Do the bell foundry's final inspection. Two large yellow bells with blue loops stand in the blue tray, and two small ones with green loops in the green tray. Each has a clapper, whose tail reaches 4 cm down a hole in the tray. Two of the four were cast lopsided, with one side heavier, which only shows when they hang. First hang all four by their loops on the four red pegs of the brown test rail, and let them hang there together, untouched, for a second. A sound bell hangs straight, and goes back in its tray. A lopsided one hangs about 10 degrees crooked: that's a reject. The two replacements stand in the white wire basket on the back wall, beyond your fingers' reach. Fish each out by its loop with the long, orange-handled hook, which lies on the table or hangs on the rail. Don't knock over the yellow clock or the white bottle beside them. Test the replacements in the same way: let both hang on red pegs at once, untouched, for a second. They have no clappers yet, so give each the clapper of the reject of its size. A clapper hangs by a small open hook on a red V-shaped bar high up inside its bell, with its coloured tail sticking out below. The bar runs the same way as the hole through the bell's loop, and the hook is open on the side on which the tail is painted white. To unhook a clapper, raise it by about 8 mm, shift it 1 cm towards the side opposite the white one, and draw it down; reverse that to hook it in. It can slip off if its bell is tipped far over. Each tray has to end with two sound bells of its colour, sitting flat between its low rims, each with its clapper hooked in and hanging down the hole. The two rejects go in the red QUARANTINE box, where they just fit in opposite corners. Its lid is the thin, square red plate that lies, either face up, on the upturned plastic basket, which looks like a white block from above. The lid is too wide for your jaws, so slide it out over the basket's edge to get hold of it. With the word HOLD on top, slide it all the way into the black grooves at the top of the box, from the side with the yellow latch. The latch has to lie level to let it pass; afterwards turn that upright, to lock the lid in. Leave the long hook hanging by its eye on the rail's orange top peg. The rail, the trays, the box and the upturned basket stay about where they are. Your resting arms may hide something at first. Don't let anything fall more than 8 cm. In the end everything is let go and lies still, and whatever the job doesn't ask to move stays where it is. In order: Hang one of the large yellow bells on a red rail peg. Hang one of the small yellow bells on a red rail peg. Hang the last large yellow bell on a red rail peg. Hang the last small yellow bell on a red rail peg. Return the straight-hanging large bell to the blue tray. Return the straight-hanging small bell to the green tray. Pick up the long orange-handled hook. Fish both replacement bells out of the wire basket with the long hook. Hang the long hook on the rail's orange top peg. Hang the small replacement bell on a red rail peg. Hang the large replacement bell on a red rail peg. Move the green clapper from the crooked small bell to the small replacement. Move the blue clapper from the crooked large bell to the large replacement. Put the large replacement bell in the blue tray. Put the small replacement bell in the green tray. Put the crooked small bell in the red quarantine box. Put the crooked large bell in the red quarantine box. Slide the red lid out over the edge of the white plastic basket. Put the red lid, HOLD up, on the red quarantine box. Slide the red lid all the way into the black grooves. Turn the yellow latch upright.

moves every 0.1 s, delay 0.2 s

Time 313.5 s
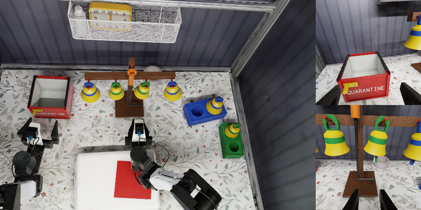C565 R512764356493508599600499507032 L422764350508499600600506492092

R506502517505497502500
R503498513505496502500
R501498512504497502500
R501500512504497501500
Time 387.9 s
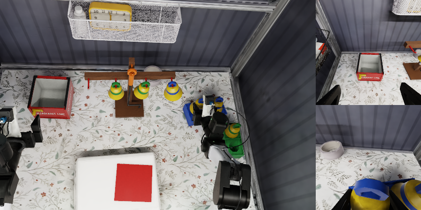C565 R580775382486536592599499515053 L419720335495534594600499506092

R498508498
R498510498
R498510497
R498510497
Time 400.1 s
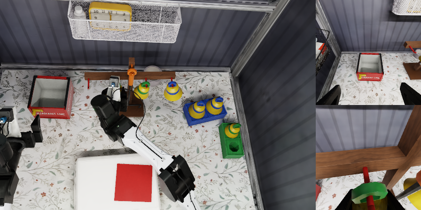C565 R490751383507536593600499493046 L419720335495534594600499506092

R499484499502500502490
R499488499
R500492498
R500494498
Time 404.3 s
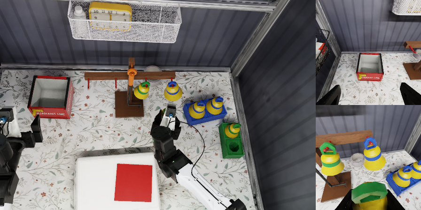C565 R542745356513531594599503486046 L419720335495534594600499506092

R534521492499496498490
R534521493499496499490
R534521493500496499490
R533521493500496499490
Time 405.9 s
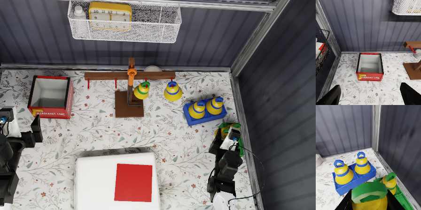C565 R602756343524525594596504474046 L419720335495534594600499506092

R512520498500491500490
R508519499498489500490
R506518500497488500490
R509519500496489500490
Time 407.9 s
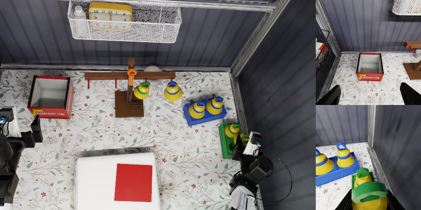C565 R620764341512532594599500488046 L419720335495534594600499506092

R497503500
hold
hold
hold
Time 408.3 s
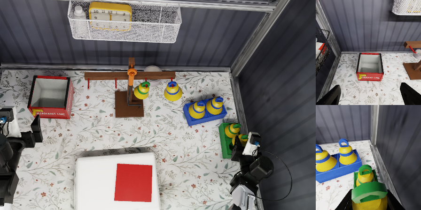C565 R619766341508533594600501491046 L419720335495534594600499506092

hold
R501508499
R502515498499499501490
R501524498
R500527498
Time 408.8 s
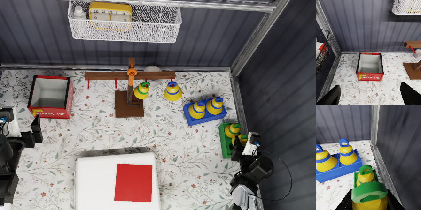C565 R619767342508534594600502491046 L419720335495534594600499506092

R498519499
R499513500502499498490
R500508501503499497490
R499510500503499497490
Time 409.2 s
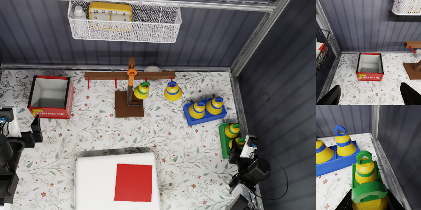C565 R619776341507536593600504491046 L419720335495534594600499506092

R499508499
R499506499
R500504500
R500507499
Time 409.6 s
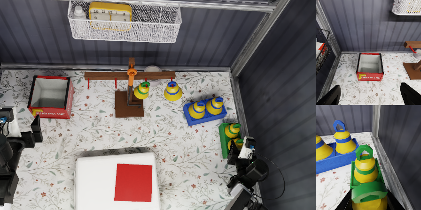C565 R619779341506535593600503492046 L419720335495534594600499506092

R499507498
R499507498
R499507498
R499506498
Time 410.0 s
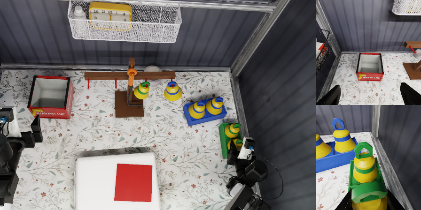C565 R620781341507534594600502492046 L419720335495534594600499506092

R498505498
R498501498
R498502498
R498503498
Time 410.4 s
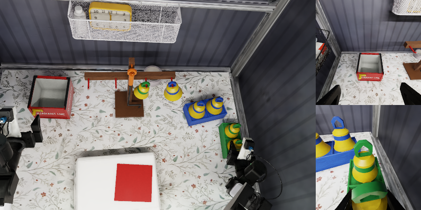C565 R620782341507533594600502492046 L419720335495534594600499506092

R498503498
R498503498
R499502499
R500502499
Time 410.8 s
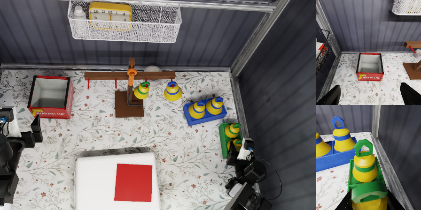C565 R619782341507533594600502492046 L419720335495534594600499506092

R500502499
R500502499
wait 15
R500501500499501501522
R500501500499501501522
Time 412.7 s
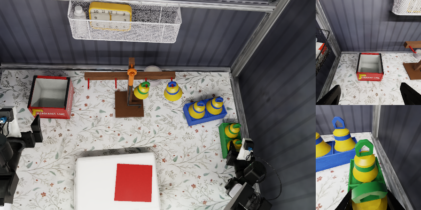C565 R619782341507533594600501492046 L419720335495534594600499506092

R500501499499501501520
R501499500
R501497501
R501496501
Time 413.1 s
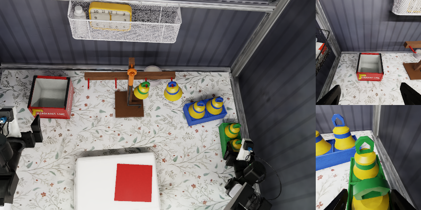C565 R619783340506535594600503492067 L419720335495534594600499506092

R500492490
R499488478
R496483467
R493482462
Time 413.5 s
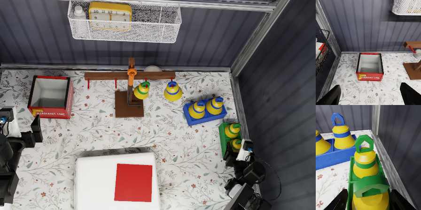C565 R619782338509535593599503490067 L419720335495534594600499506092

R490489472500496500500
R475491484499492503500
R462492493499490505500
R463492496500490505500
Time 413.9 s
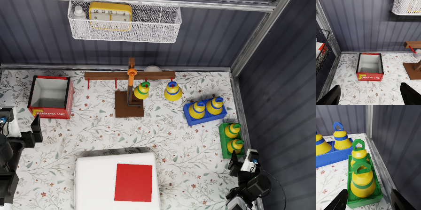C565 R620776327512532594599500487067 L419720335495534594600499506092

R461492504501490505500
R461494511500491506500
R455493516501491507500
R470493511501496505500
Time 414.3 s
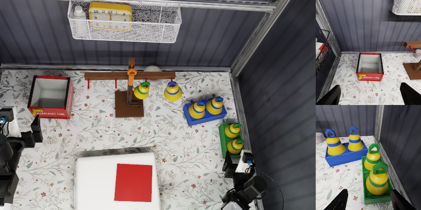C565 R608771328502531595600501498067 L419720335495534594600499506092

R475492511501498505500
R474491512501498505500
R465487516502496505500
R476488512502498504500
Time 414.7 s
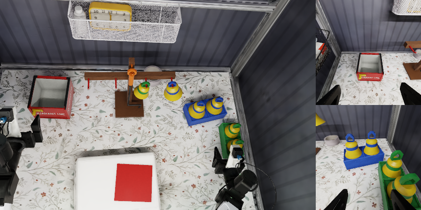C565 R597769332493530595600505506067 L419720335495534594600499506092

R478487513502499504500
R477484516503499504500
R467479520504497504500
R478478517505499502500
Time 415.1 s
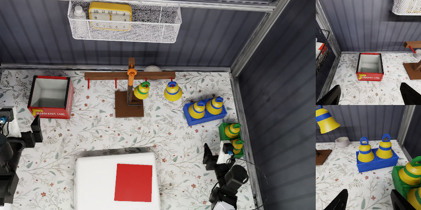C565 R586768335486530595599509512067 L419720335495534594600499506092

R481475519506500502500
R479474521507500503500
R469471525508497503500
R478471520508498502500
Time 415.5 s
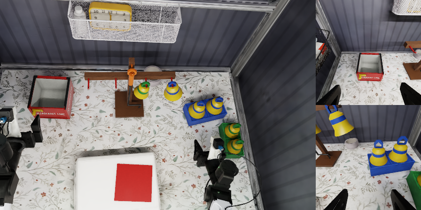C565 R575766338480529594598511517067 L419720335495534594600499506092

R479470521509499502500
R476470523509499503500
R466469527509496504500
R477471522509498503500
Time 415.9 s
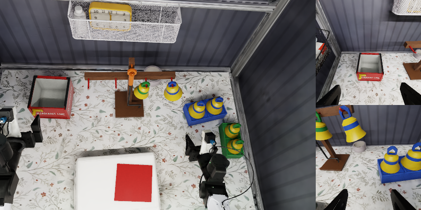C565 R566763343474527593596513523067 L419720335495534594600499506092

R478470522509499504500
R475470524509498504500
R465469528509496504500
R475472522509498504500
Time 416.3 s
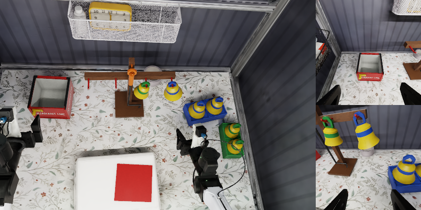C565 R556760348469524592595515528067 L419720335495534594600499506092

R475471522509498504500
R473472524509498505500
R465470528509496505500
R473472522509497505500
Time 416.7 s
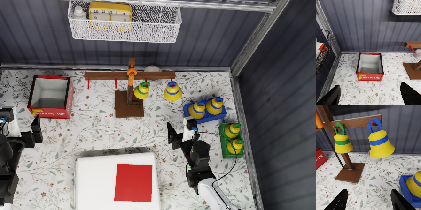C565 R546757354464521591593516533067 L419720335495534594600499506092

R474472521509497505500
R475474521509497505500
R471474522508496505500
R474475520508496505500
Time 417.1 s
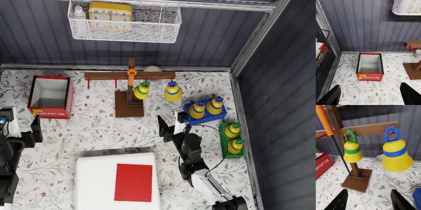C565 R537754360459517589591517539067 L419720335495534594600499506092

R481477515507498504500
R484479513507498504500
R485481511506499504500
R486482511506499504500
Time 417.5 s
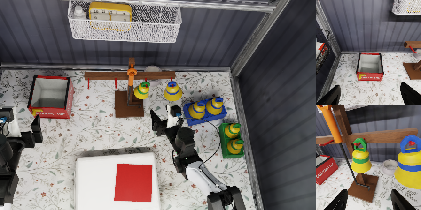C565 R530751364455514588589518543067 L419720335495534594600499506092

R487481511506499503500
R488481510505499503500
R489482510505499503500
R488484509505499503500
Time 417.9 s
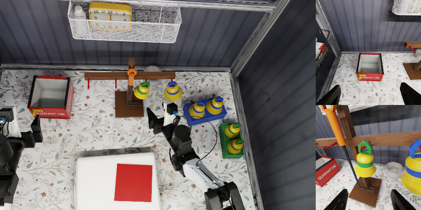C565 R527750366453512588588518544067 L419720335495534594600499506092

R490487508504499503500
R492488507504499503500
R494486506504500503500
R495485505505500503500
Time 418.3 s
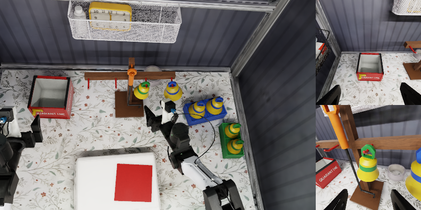C565 R525749367452512587587518545067 L419720335495534594600499506092

R495485505505500503500
R495486505505500503500
R495486505504500503500
R496488504504500502500
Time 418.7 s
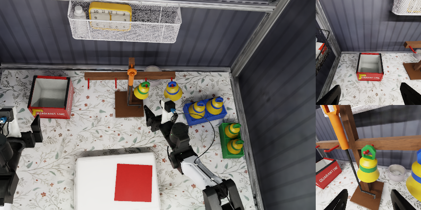C565 R525749367452511587587518545067 L419720335495534594600499506092

R498491502
R500496501
hold
hold
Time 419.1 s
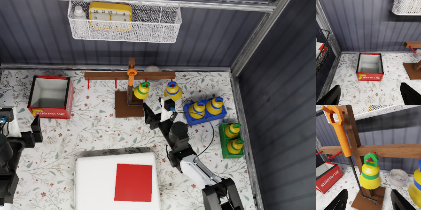C565 R524745368452507587587518546067 L419720335495534594600499506092

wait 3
R495505512498500500500
R490509525497501500500
R486511535497501500500
R486513534496501499500
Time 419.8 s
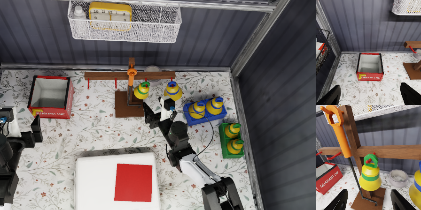C565 R522746371452506588587519546067 L419720335495534594600499506092

R489512526496501499500
R490509521497500499500
R491509517497500499500
R492509516497500499500
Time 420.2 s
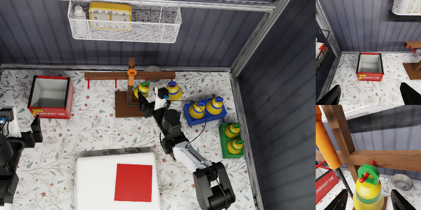C565 R518748382453507588587519545067 L419720335495534594600499506092

R494509511497500499500
R496508506497500499500
R498508501497500499500
R499507500497500499500
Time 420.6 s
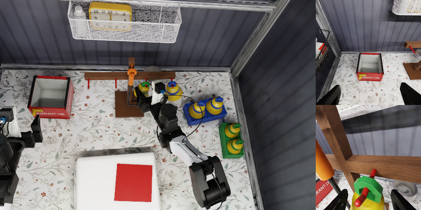C565 R516748386453507588587519545067 L419720335495534594600499506092

R499507500497500499500
R499507500497500499500
R499507500
R499506500
R500505500
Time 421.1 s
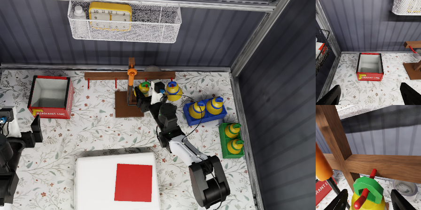C565 R515749386453508588587519545067 L419720335495534594600499506092

R500503500499500500460
R500501500500500500460
R500500500500500500460
R500499500500500500460
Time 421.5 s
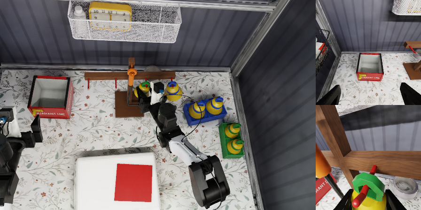C565 R515750386453510588587520544047 L419720335495534594600499506092

R500499500500500500460
R500499500500500500460
R503495500
R505491501
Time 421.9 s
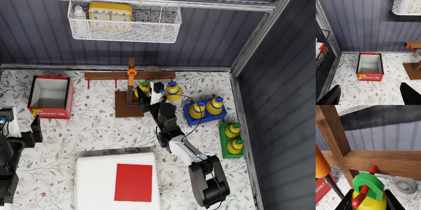C565 R515750386453510588588520544047 L419720335495534594600499506092

R506487500
R506483499
R504483497
R504483497
R504483497
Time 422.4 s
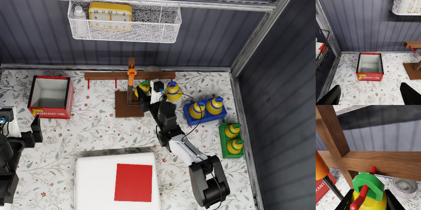C565 R515750386454512588588520544047 L419720335495534594600499506092

R504483497
R504483497503500501490
R504483497503500501490
R504484497503500501490
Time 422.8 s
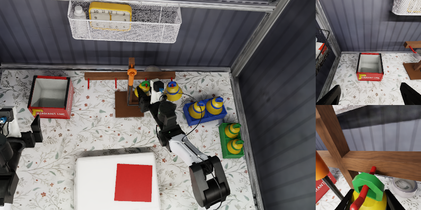C565 R515750386454513588588520544047 L419720335495534594600499506092

R503484498504500501490
R501487499504500501490
R500492499503499501490
R499496500
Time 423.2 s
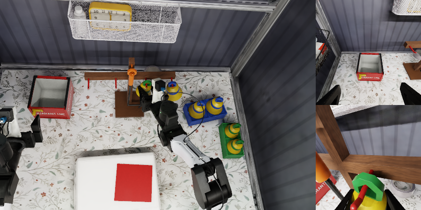C565 R517747386454512588588520543047 L419720335495534594600499506092

R499497500
R499497500
R499498500
R499498500
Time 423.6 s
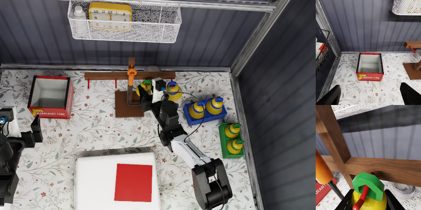C565 R517747386454512588588520544047 L419720335495534594600499506092

R499498500
R499498500
R500498500
R500498500
hold
R500498501
R500498501
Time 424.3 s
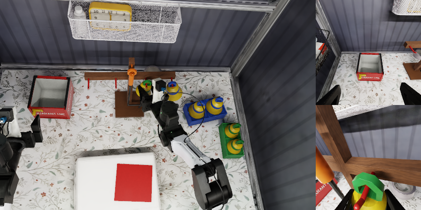C565 R516747386453511588587520544047 L419720335495534594600499506092

R500498501
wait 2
R497498500 L514502503498503501460
R494497499 L529505506496507502460
R495497498 L541507508494510502460
R497497496 L543506509493511502474
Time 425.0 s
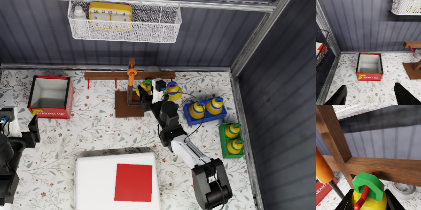C565 R516747386453511588587520544047 L422721335498535594600500502053

R497497494 L540505508494510502484
R497497492 L540504508494509502500
R497497490 L541506507494510502500
R498496489 L541506507493510502500
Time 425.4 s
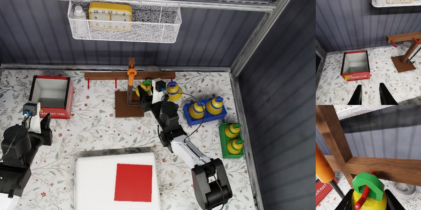C565 R516747385453510588587520545047 L437724339510542590599501488028

R499497489 L541507507493510502500
R500497489 L542506507493510503500
R500497489 L542507507493510502500
R500496489 L541508507493510502500
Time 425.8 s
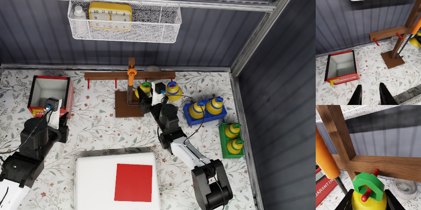C565 R516747383452509587587520546047 L451726342521548585597502476028

R500496489 L541508507493510502500
R501496489 L543508506493511502500
R501497489 L545508506492512502500
R502499490 L546509505492513502500
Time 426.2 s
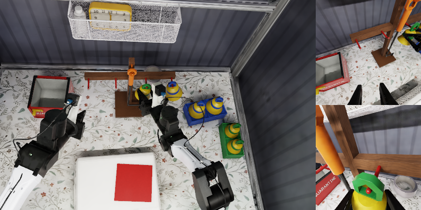C565 R515746381452509587586520546047 L465728346528553580594502466028

R502499490 L545510505492513502500
R501499488 L542511503492512503500
R501499487 L540510502492512503500
R502500477498502499490 L527508499494509503500
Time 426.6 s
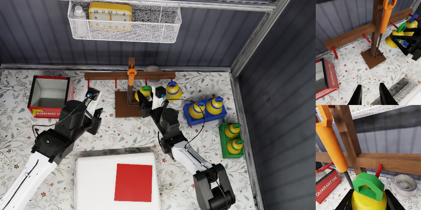C565 R516745379451508587586520546047 L478730350536559572589500455028

R504502468497502498490 L514506496496506502500
R499507466496497497490 L505506494497504502500
R493512471496491495490 L503503496498503501500
R485519483496485494490 L503502497499503501500
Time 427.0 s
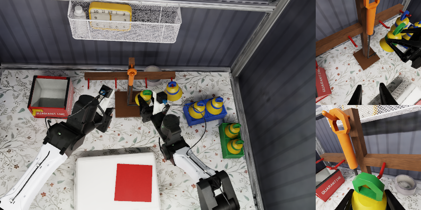C565 R516741370451504587586519548047 L484731351539562568587499450028

R479527489495480492490 L503502497
R475530492495477491490 L503501498
R474533495494476490490 L502501499
R471532496494474490490 L502500499
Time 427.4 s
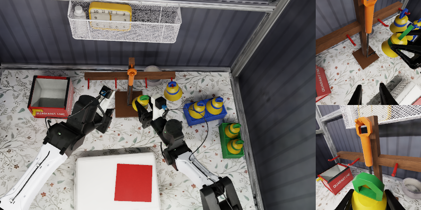C565 R512740366438502578578515561047 L485732350540563567586499449028

R470528495495474490490
R471529494495473490490
R471533493493473490490
R472537493492473490490
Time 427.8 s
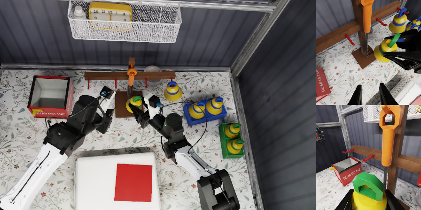C565 R504742366421503562562508578047 L485732350541563566585500448028

R474538492491474490490
R481535492491481491490
R484534492490483491490
R486532493490485492490
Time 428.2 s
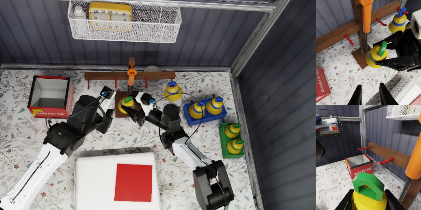C565 R497744365409506542542502591047 L485732350541563566585500448028

R486532495490485492490
R489533495489488492490
R490534494488489492490
R490533494488490493490
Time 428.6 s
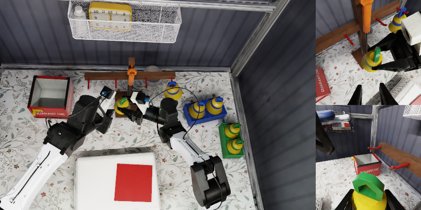C565 R493745364405508530529497596047 L485732350541563566585500448028

R490532494488490493490
R491532495488491493490
R494531495487494493490
R496530495487496494490
